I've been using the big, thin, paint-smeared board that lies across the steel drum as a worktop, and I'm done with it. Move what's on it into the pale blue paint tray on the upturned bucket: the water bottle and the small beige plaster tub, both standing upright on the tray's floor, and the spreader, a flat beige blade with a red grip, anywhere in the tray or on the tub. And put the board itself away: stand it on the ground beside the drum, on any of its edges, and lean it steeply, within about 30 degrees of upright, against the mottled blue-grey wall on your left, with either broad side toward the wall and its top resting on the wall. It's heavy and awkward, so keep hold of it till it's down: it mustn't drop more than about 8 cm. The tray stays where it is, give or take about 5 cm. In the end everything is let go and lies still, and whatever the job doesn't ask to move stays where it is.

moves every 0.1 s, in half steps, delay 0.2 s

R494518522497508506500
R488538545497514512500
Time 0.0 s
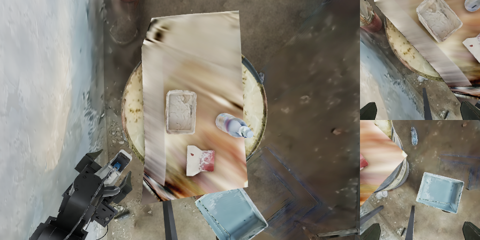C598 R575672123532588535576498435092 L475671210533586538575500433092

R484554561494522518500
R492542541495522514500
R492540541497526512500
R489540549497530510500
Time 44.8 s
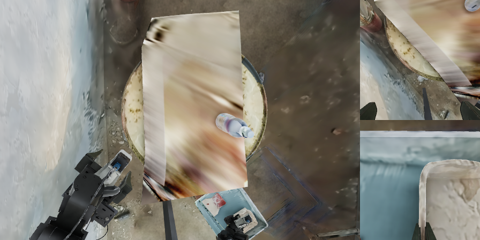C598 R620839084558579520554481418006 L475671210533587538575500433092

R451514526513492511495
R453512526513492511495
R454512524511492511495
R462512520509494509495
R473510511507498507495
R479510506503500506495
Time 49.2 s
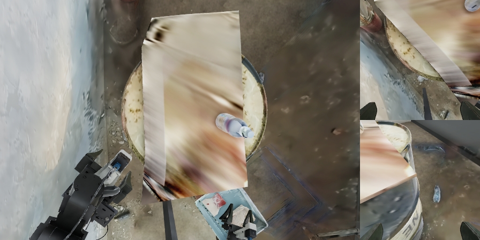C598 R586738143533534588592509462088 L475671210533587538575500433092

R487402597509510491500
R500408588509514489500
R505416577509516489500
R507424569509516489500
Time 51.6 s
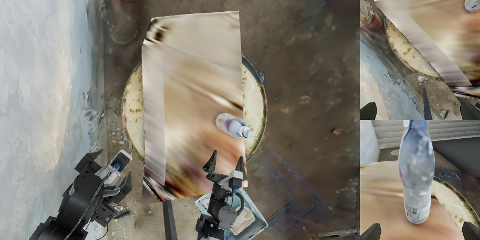C598 R563704205527519595596503472091 L475671210533587538575500433092

R510480525504506496500
R510480525504506496500
R510482525504506496500
R508484519504508496500
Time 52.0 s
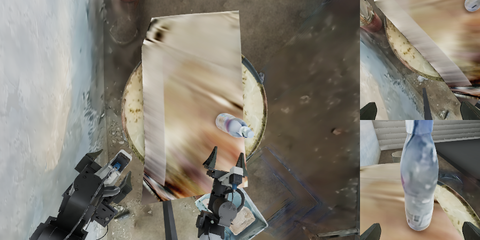C598 R562703209526517595596503473091 L475671210533587538575500433092

R509486513502508496500
R511484509502508496500
R513482509504508496500
R513482509504506496500
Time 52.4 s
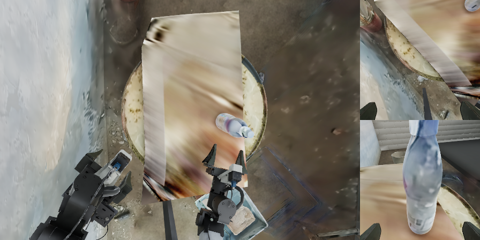C598 R562703211526517595596503473091 L475671210533587538575500433092

R513484509504506496500
R510486505502506496500
R506492503
R504496502
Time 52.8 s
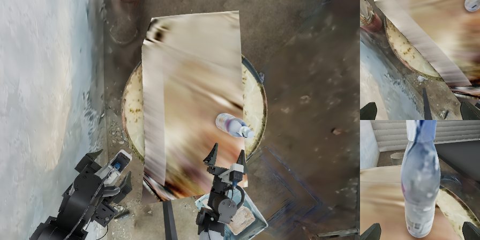C598 R563701211528516595596502471091 L475671210533587538575500433092

hold
hold
hold
hold
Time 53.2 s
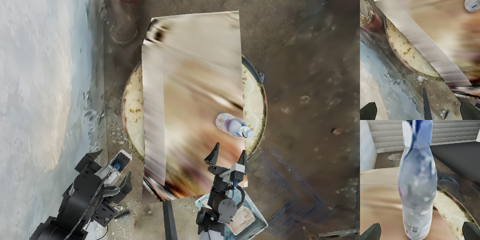C598 R564700212530515594595502470091 L475671210533587538575500433092

hold
R502498524502498500500
R505496549504498500500
R508500563504498502500
R510504563504500502500
R511506553
R512504545
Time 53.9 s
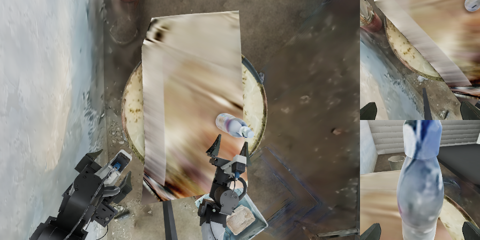C598 R565700219529513595595501470091 L475671210533587538575500433092

R513504537
R511502533
R506502519502500504489
R503504508502500504489
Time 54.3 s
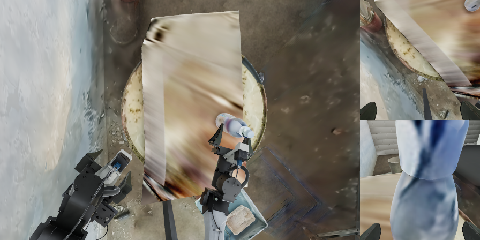C598 R567701228529512595595501470091 L475671210533587538575500433092

R500504502500500504494
hold
hold
hold
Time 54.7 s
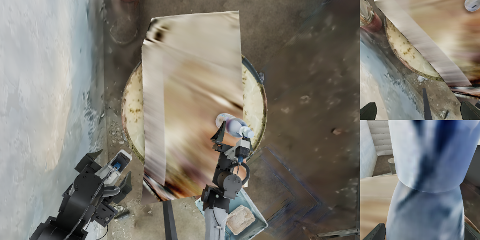C598 R568701230529512595595501470081 L475671210533587538575500433092

R500502500502500502460
R500502500502500502460
R500502500500500502460
R500502500500500502460
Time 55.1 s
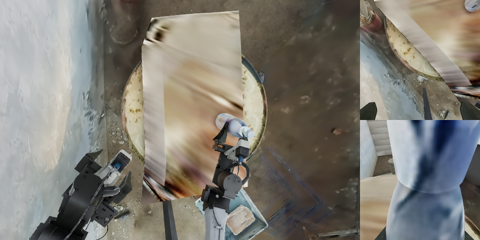C598 R568701230530512595595502470062 L475671210533587538575500433092

R500502500500500502460
R500488500
R500474500
R498454496
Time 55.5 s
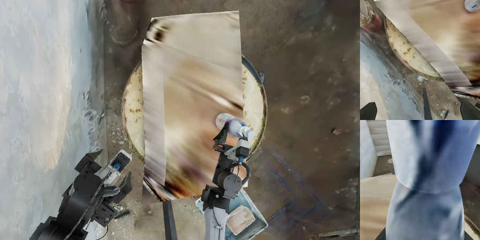C598 R568701230530513595595502470062 L475671210533587538575500433092

R499434490
R499422470
R499408452508498497490
R500412456511498495490
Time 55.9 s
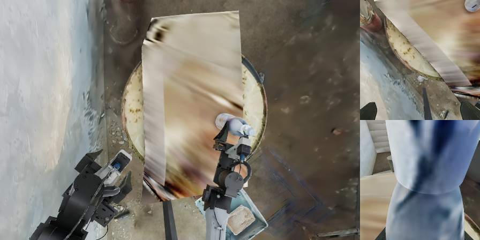C598 R568701230530517594595503469062 L475671210533587538575500433092

R497412468515498493490
R500418476515498493490
R502426478513498495490
R502424478513498493490
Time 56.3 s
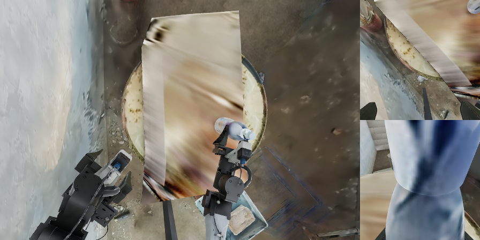C598 R567699227529519594595503469062 L475671210533587538575500433092

R502424478515498493490
R502426482515498493490
R501440488511498495490
R499462494506500497490
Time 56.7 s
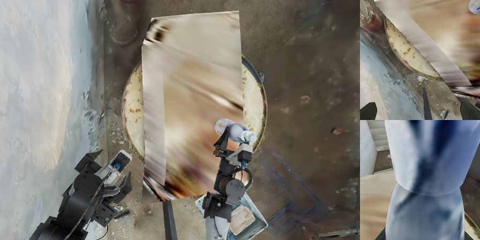C598 R568696226529517594595504470062 L475671210533587538575500433092

R498486498
hold
R500506502
R500504502
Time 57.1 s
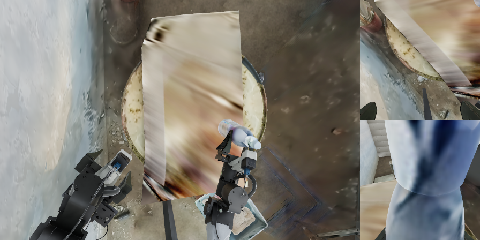C598 R568689224529513595595504470062 L475671210533587538575500433092

R500504502
R500504502
R500504502
R500504502
R502504502
R502504500
R502504502
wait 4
R526500484
R551496469
R571494454
R554494457
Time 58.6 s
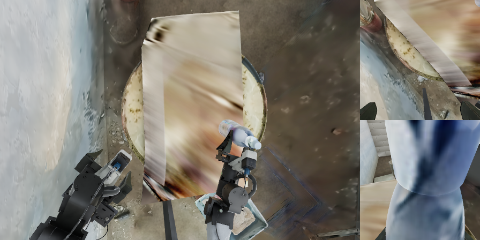C598 R569689224529513595595503470062 L475671210533587538575500433092

R544490456
R541484452502492498490
R545480448502490498490
R536480455502492498490
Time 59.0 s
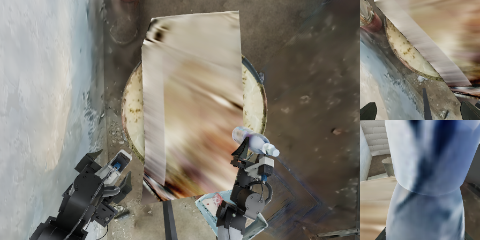C598 R582691218533515593594503466062 L475671210533587538575500433092

R537482453502492498490
R537490449500490500490
R539494445500490500490
R532494455502492500490
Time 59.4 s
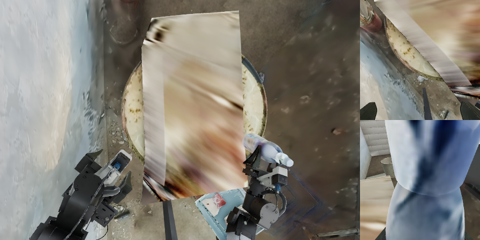C598 R592690211533514593594503467062 L475671210533587538575500433092

R531498453502492498490
R529504449502490498490
R534508443502490498490
R527502452502492498490
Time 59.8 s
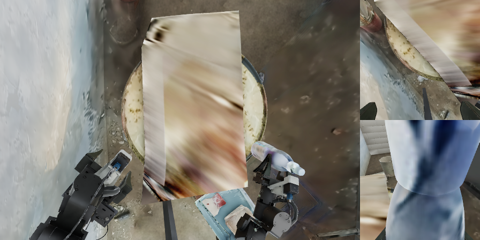C598 R601692203532515593594504467062 L475671210533587538575500433092

R522510454502492498490 L528508497508504503500
R517522451502490498490 L557516493518510506500
R517538445500488498490 L574526487521512508500
R514536455498490500490 L543522488517504510500
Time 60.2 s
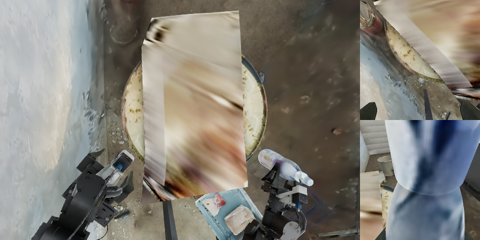C598 R609694195532515593594503467062 L479671210535585539572502431092

R512546455498492500490 L539522490519500510500
R506560454498490502490 L547520488523502508500
R505580446496490504490 L562524484527506511500
R506576456493492505490 L537520489521500510500
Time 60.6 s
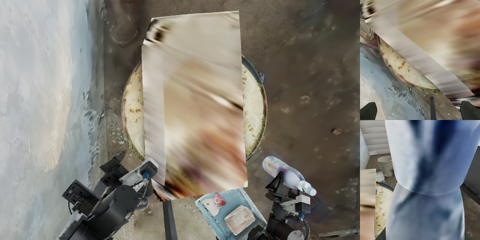C598 R613697187532513594595501468062 L491675208536582545565512425092

R502588458493492507490 L535522489521500508492
R496594457495492508490 L544526486523502508492
R495604449493492507490 L555530475527508509500
R494592459493492509490 L536524485521502508500
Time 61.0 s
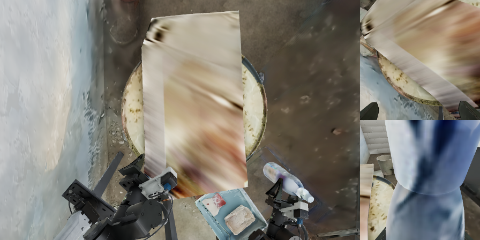C598 R616703179531512594595500468062 L502678204538577552560523423086

R490592459493492509490 L532528483521502508493
R486590456495492506490 L540532478523504508493
R487602447495492508490 L552542465525510508500
R486592456493492509490 L534534477521506510500
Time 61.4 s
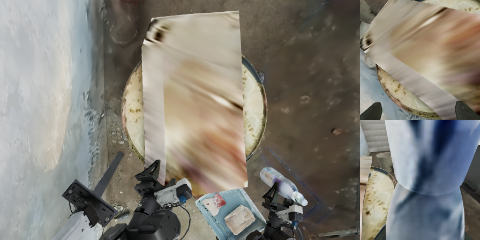C598 R618713172531513594595500469062 L511681199541570558554533422080

R482594458493492509490 L532540479523506510494
R478588458497492506490 L540540476527508509494
R479600448495492508490 L550550465529512511500
R478592456493492513490 L530546477523508512500
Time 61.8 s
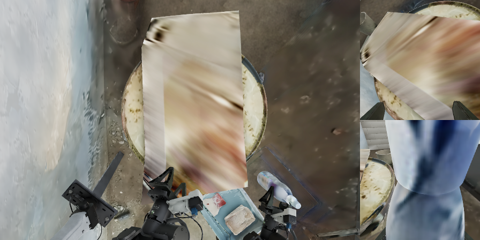C598 R618722165531513594595499469062 L520685193546563562549541423074

R476590456495492512490 L526546476525504510493
R474584455497490506490 L531544469529504507493
R473600447497492508490 L538554457533508509500
R472590455495492512490 L521550474527504513500
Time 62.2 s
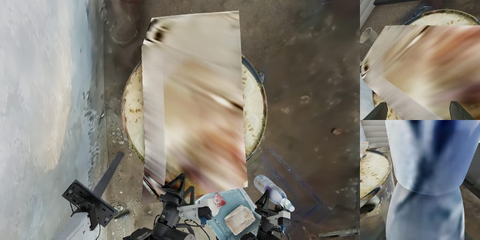C598 R619732158531514594595499469062 L528690187551555566543549425068

R470588457495492512490 L515546473529500513494
R470584457497490508490 L519542466533500507494
R469596447497490508490 L527552452537502508500
R466586457497492512490 L509548469531498513500
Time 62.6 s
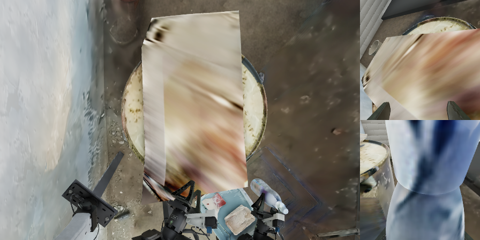C598 R619742151531515594595498469062 L535696180556546569540558429062

R466580459497490510490 L505546470533496515495
R464576456499490508490 L512540463533498509495
R465590448497490508490 L519550450537500512500
R468574459499492508490 L505548466531498517500
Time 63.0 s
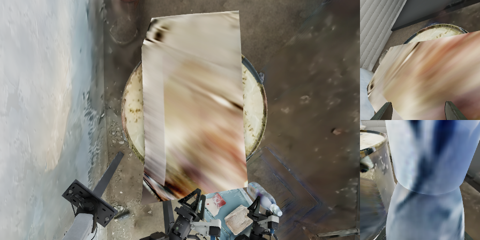C598 R618752144530517594595499469062 L541702172558536573538567437057

R469568463500490504490 L501546468532498519500
R471568463500488502490 L508538463535500515500
R471580451500490504490 L513548447538504518500
R468568461502490504490 L501548464532502521500
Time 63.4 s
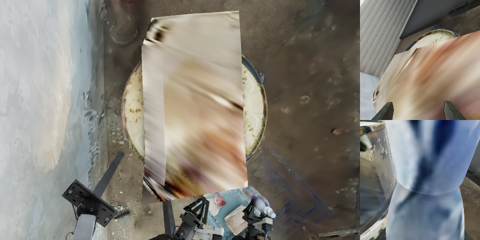C598 R617763136530518594595500469062 L546708164560526576536576445056

R463568464501490506490 L499548470534500525500
R463570464502488504490 L503546468534500521500
R462580456502488504490 L510554457536502526500
R461568464501490506490 L503548468532502527500
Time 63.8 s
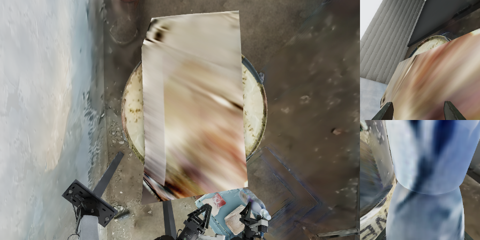C598 R617772129530519593595499469062 L549713157562517576532583455056

R459568470504488504490 L504542476530500525500
R458572472504488504490 L508538481530498521500
R457586464503488506490 L510552475534498525500
R454570472503490508490 L508542481528498523500
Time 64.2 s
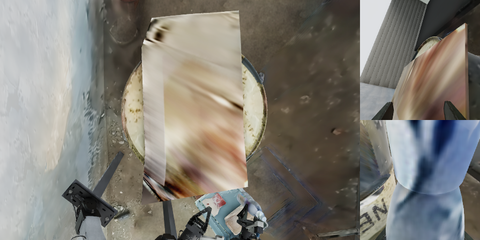C598 R617782122530521593595498469062 L551721151563512576523591466056

R454566478504488502490 L505542488530496525500
R458570482506488503490 L505544494530494523500
R456582480506490503490 L504556496532492527500
R451566485507490507490 L498550496527494529500
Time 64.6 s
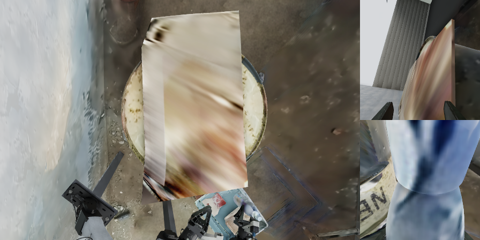C598 R617793117530523593595498470062 L553727149563507578517596477056

R450548495507490507490 L498546502526492527500
R456534502510488505490 L499538506522492520500
R460530502510490505490 L497546510522490522500
R456532500509490509490 L495546512522490524500
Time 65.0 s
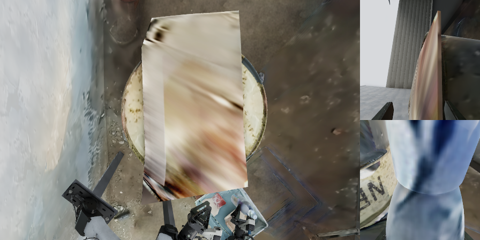C598 R616803114530524592595497470062 L554734149560503580509599490056

R452530501511490511490 L497538512518492520500
R454524502511492509490 L497528508514494517500
R453522504511492511490 L497520508509494513500
R453524504511492511490 L499512508505494507500
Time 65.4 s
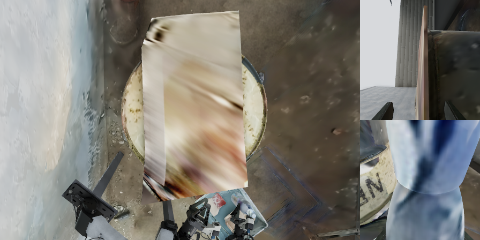C598 R616806113530524593595496471062 L553740149559501581502600498056

R455526504511492511490 L499508506502496502500
R455528504511492511490 L497510506
R453526506511492513490 L497512508
R453520506511492513490 L497512508
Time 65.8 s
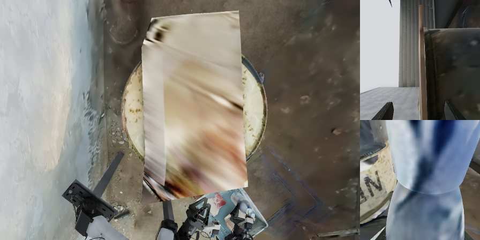C598 R617808113530523593595495471062 L553741150558500581498600501056

R453514506509492513490 L497510506
R453512506509492513490 L499506506
R453510506509492511490
R455508504511492511490
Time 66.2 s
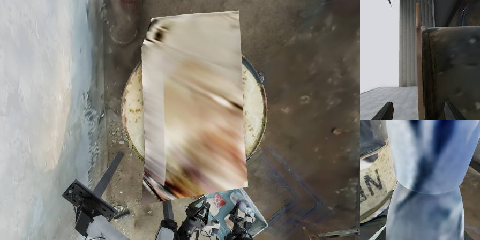C598 R616810113530523593595495471062 L553742150557501582497600501056

R455510504511492511490
R457510504509492511490
R467508505507494509490
R482502504504496504490
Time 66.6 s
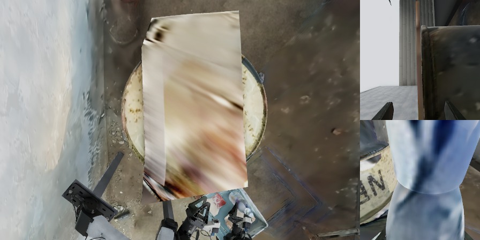C598 R614811113528522594596498472062 L553742150557500582497600501056

R492498501
hold
hold
R504498500
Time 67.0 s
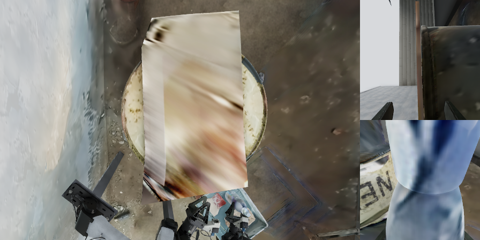C598 R610811114525521595597501474062 L553742150557500582497600501056

R504498498
R504498498
R504498498
R506498499
